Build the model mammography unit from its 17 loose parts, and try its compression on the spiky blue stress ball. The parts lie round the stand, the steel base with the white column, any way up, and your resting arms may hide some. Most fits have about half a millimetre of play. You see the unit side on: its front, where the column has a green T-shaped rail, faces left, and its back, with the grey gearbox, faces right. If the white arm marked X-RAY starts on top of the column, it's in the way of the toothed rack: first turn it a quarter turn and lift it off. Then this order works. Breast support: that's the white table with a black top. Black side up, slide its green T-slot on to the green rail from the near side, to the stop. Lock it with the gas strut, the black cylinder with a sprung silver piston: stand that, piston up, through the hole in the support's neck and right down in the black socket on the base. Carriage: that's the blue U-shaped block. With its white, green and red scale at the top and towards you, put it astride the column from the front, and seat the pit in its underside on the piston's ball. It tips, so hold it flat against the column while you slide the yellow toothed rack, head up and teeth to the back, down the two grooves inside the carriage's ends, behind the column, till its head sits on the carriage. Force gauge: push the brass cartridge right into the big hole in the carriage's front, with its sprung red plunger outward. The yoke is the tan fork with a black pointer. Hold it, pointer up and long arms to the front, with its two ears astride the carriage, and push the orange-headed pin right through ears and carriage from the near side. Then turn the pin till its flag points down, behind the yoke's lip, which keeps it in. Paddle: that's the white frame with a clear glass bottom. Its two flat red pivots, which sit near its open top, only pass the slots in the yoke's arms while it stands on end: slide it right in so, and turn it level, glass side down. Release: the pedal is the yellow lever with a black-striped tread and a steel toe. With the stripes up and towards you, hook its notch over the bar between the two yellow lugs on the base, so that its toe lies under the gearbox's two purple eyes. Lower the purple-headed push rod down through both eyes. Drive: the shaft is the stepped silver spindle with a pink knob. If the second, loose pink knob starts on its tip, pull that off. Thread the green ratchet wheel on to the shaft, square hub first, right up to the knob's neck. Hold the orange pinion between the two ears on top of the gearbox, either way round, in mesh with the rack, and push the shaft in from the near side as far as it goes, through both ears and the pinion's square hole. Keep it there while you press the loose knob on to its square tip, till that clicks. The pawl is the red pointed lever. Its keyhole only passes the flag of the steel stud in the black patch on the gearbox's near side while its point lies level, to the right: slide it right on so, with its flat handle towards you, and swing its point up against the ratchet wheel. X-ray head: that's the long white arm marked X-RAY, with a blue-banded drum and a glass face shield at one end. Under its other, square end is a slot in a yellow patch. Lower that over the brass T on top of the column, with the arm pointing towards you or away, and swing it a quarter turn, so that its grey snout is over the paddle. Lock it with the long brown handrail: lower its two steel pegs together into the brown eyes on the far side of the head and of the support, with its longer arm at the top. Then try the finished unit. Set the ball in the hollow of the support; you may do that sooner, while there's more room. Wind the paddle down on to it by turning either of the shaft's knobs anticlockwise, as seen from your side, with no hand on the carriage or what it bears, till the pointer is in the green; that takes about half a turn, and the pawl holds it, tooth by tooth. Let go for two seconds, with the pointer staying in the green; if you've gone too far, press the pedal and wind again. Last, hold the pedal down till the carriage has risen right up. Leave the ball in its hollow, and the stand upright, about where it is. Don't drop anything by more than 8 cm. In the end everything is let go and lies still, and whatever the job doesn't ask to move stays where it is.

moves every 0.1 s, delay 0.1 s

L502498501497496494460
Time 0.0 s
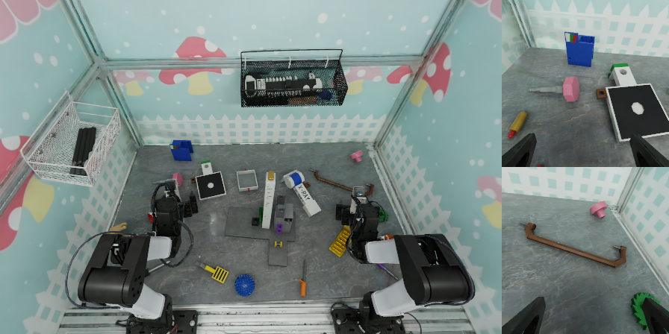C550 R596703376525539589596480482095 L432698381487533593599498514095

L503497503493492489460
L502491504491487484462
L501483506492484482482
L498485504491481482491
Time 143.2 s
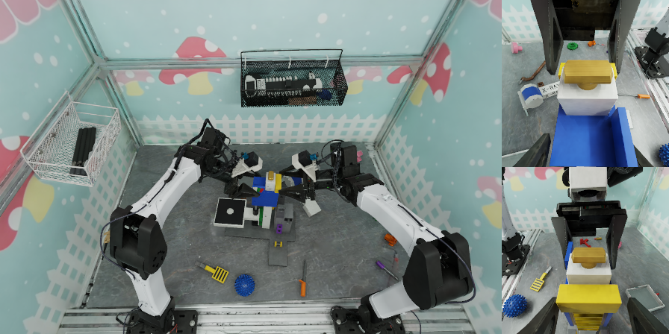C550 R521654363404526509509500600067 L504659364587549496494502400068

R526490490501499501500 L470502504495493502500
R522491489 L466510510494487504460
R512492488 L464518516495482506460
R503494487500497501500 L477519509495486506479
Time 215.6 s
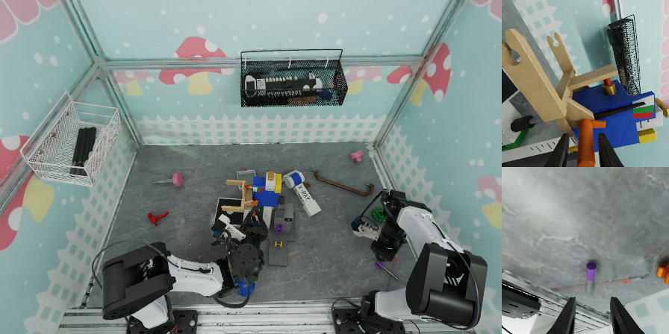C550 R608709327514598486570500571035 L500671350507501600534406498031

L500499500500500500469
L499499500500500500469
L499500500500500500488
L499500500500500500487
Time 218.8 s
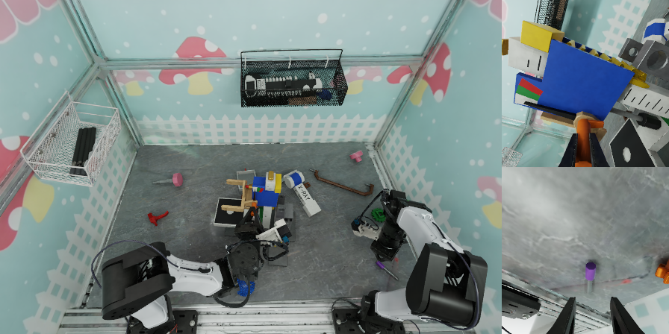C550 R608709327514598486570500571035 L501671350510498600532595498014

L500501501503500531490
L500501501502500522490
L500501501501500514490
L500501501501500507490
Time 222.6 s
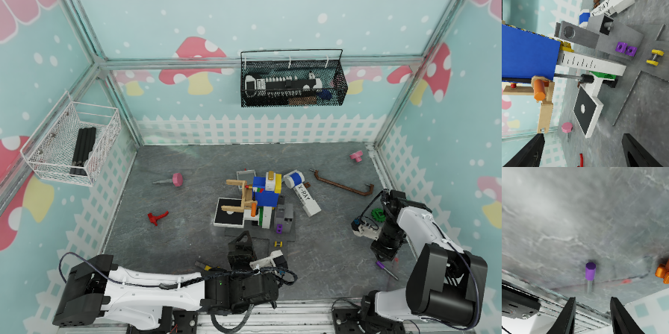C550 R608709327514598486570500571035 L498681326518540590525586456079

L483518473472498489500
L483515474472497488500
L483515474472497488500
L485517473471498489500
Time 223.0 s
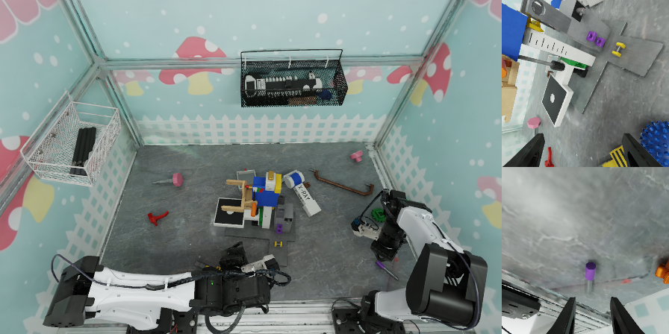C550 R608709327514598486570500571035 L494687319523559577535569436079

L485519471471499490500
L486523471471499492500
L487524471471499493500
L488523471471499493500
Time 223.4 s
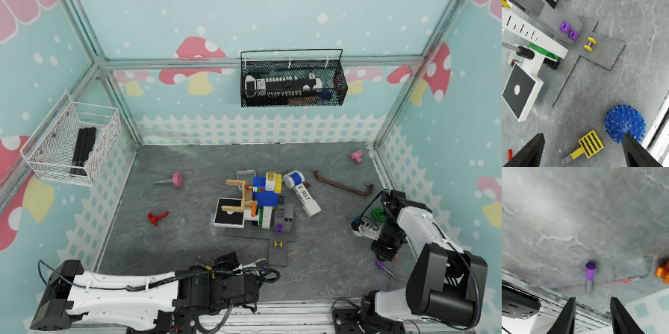C550 R608709327514598486570500571035 L492691311532574560543545421079

L489521472473499492500
L491515477479499494500
L494515484484499496500
L498514490488499498500
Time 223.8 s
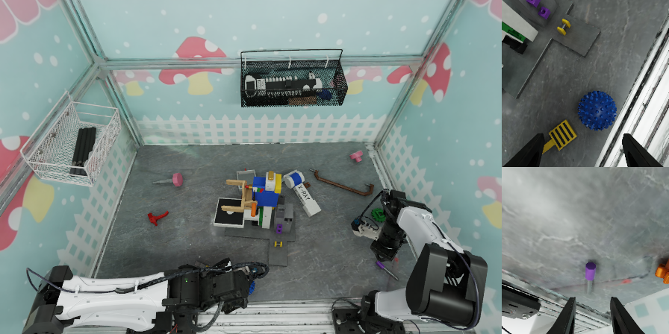C550 R608709327514598486570500571035 L490696305538582542546523414079

L499514494490499498500
L501511495492499498500
L502509496493499497500
L502509497494499498500
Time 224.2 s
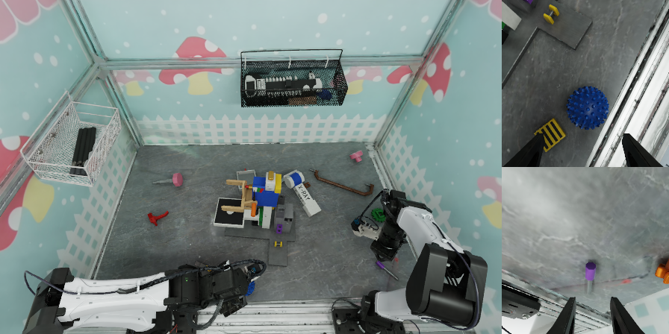C550 R608709327514598486570500571035 L490700303540585535546515413079

L501509498494499498500
L501508498495499498500
L500505498496499498500
L500502498497499499500
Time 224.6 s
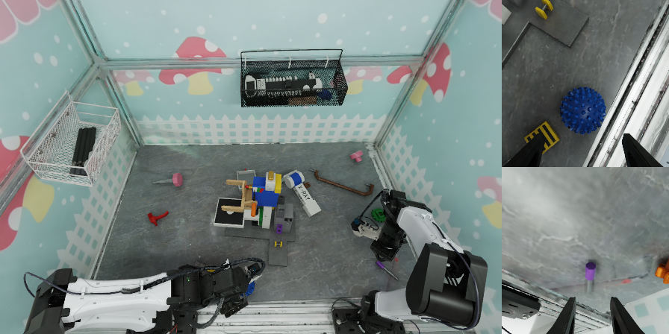C550 R608709327514598486570500571035 L491703303541585532547511412079

hold
hold
L498500499
L498500499
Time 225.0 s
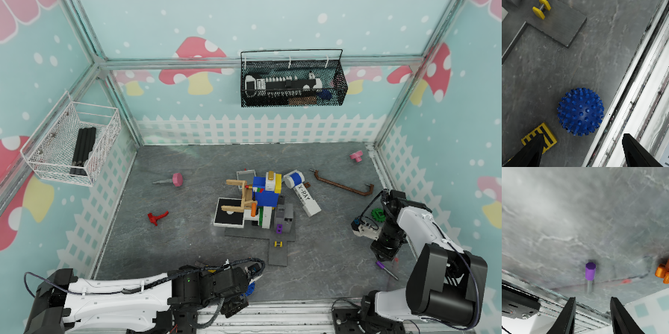C550 R608709327514598486570500571035 L491704302542585532547510412079

L498500500
L498500500
L498500500
L498500499
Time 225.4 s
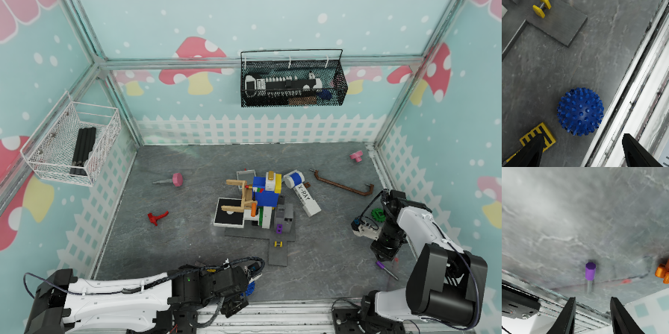C550 R608709327514598486570500571035 L491704302542585531548508413079

hold
hold
hold
hold
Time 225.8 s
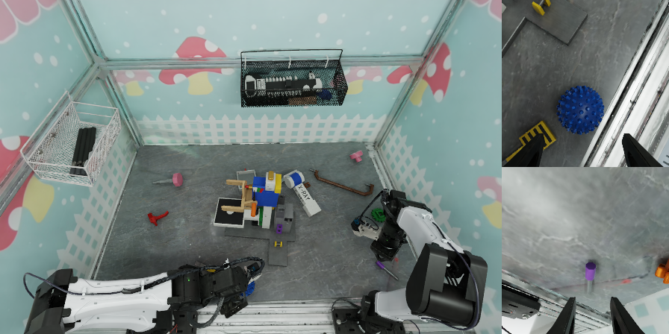C550 R608709327514598486570500571035 L491704302541586531548508413079

hold
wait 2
L504508505498498498500
L507516509495497496500
L510522511494496495500
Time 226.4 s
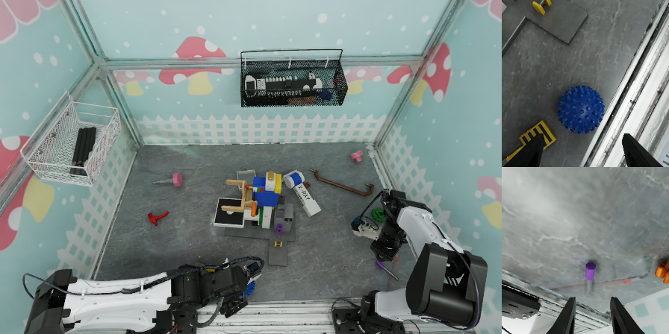C550 R608709327514598486570500571035 L491704303541586530550507413079

L509519507495498496500
L513513504498500495500
L514509503500501495500
L512511504500501497500
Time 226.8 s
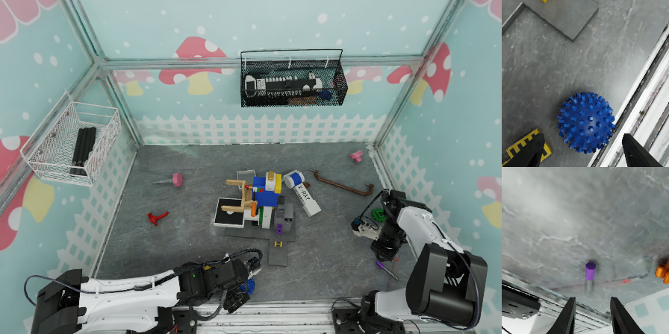C550 R608709327514598486570500571035 L492710305541587528554501416079

L509512504
L508510504
L507509503
L507509503
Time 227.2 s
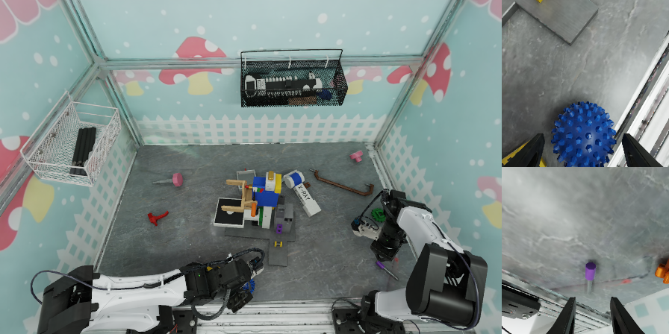C550 R608709327514598486570500571035 L494713306542586527554500416079

L506510503
L504508503
L503506502
L502504501
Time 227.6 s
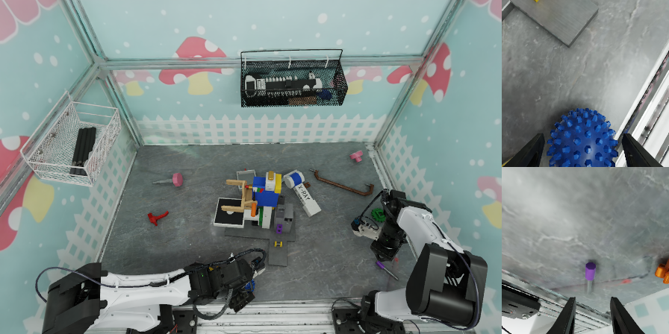C550 R608709327514598486570500571035 L495714307543586527554500416079

L501504501
L500505500
L500505500
L500504500
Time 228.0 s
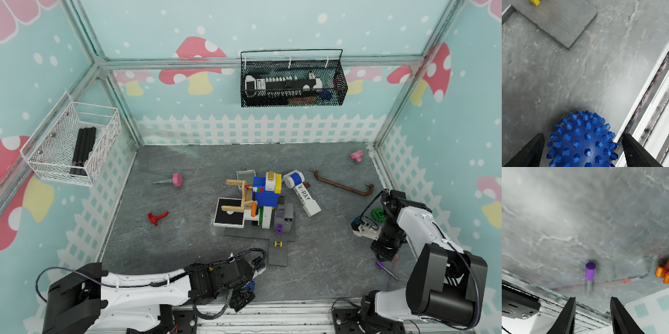C550 R608709327514598486570500571035 L496715307543586528554500416079

L501502501
hold
hold
hold
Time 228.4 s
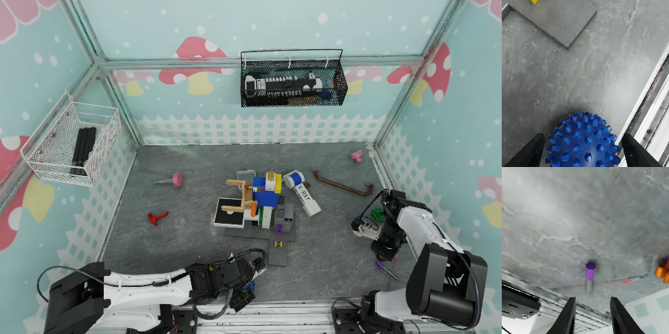C550 R608709327514598486570500571035 L496715307544586528553500415079

hold
L499501499500500500495
L499501499500500500495
L499500500500500500495
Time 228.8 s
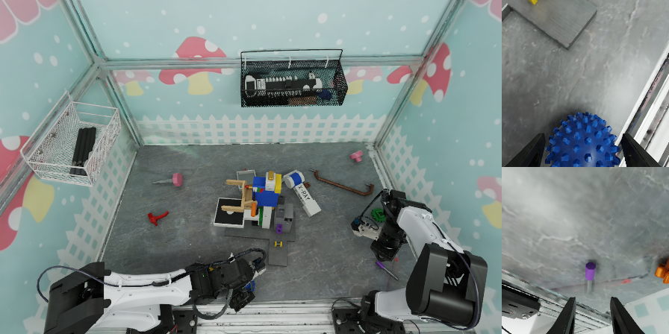C550 R608709327514598486570500571035 L496716307544586527553500415076

L500499500500500500495
L501498500500500499495
L501498500500500499495
L501499500500500500495
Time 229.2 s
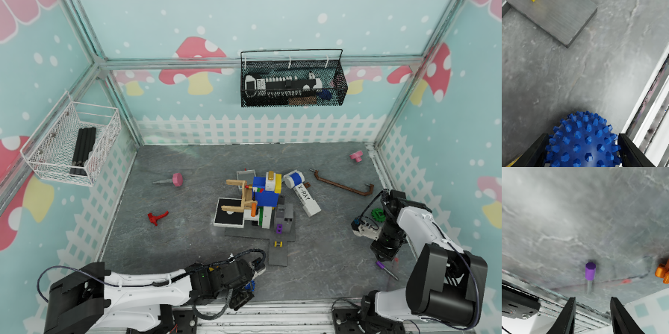C550 R608709327514598486570500571035 L496716307543586527553500415069

L501498500500500500495
L501498500500500500495
L501499500500500500495
L501499500500500500495
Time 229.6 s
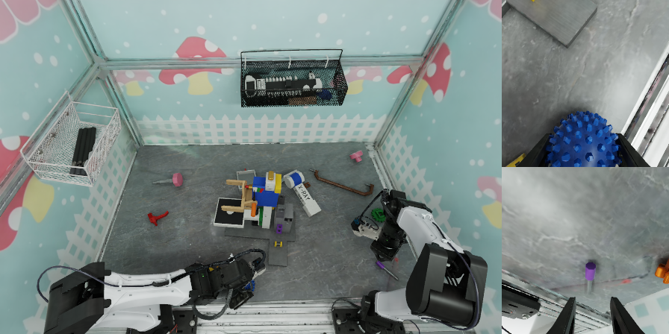C550 R608709327514598486570500571035 L496716307543586527553500415063

L501499500500500500495
L501499500500500500495
L500499500500500500495
L500499500500500500495
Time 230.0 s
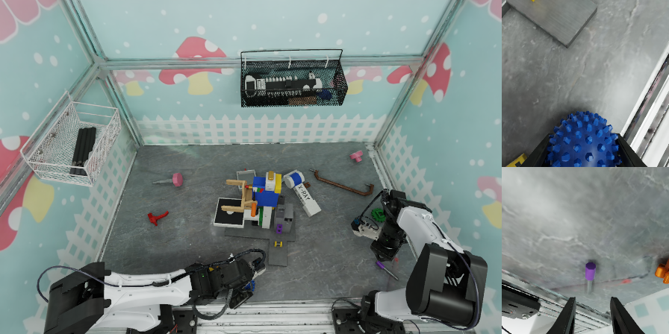C550 R608709327514598486570500571035 L496716307543586527553500415059

L500499500500500500508
L501491500
L501483501
L501477500
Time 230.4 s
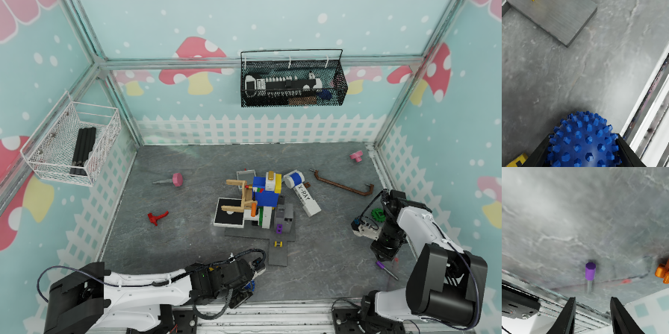C550 R608709327514598486570500571035 L496715307543586527553500415059

L500475500
L497484499
L495494499
L495500499
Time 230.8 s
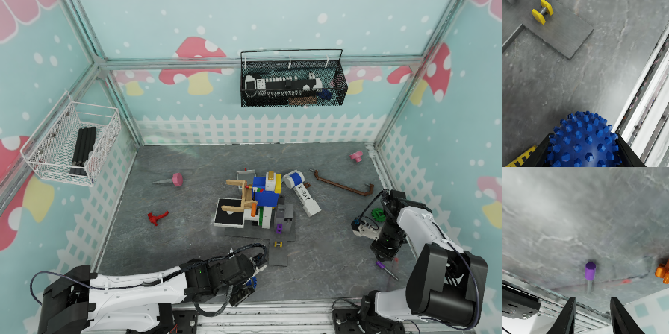C550 R608709327514598486570500571035 L497708307545585528553500415059

L497500499
hold
hold
L501498501
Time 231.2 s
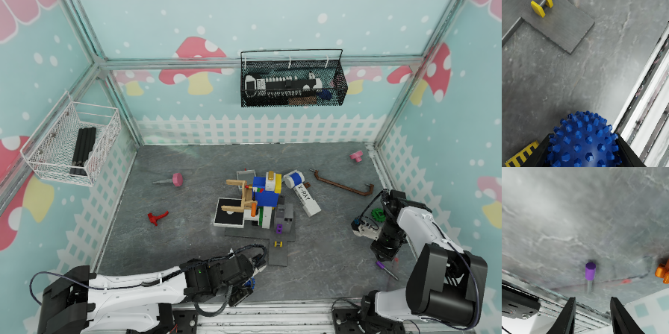C550 R608709327514598486570500571035 L495709307543586527553500415059

L501498501
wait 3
L487484513502504493500
L473469526504507488500
L466466531506511487500
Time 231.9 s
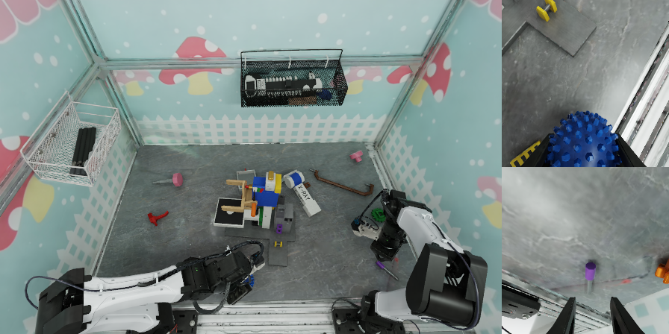C550 R608709327514598486570500571035 L494705311547584529554499416059

L468480521506517492500
L475493510503523496500
L486499501501522498500
L492494506500521495500
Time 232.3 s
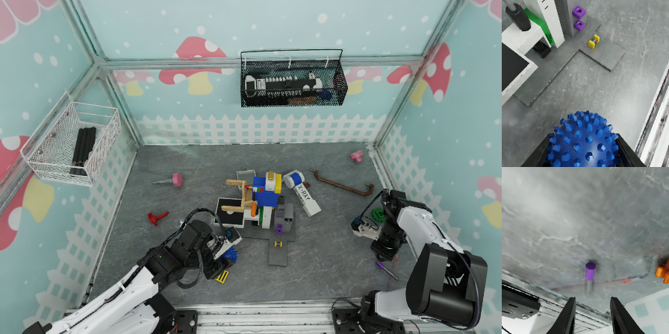C550 R608709327514598486570500571035 L481695324556575534552500415059

L496489513501520492500
L492485525501517489500
L497489517501516490500
L503492517501515489500
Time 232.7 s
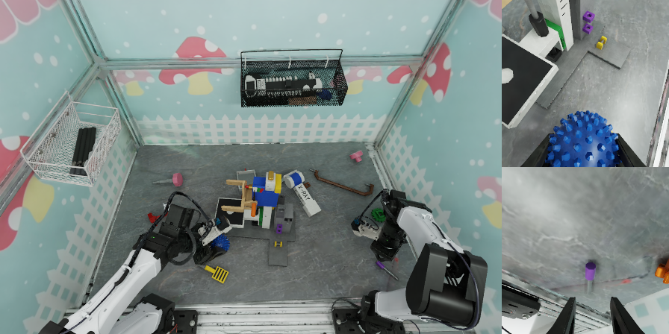C550 R608709327514598486570500571035 L475693332563572529544497410059

L507491521501514488500
L507492531500511487500
L506493525500508489500
L509493526503506487500
